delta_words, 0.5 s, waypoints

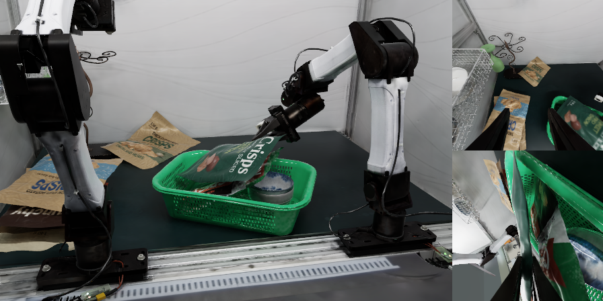R 83 339 957, -81 46 -37, 52 85 -9, 12. L -289 66 914, -10 52 85, 99 0 13, 56. Camera 507, 0 36 93, 100 0 0

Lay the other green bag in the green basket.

R up 4 near 10 tipnear 4 open 36 L right 0 tipaway 0 open 1
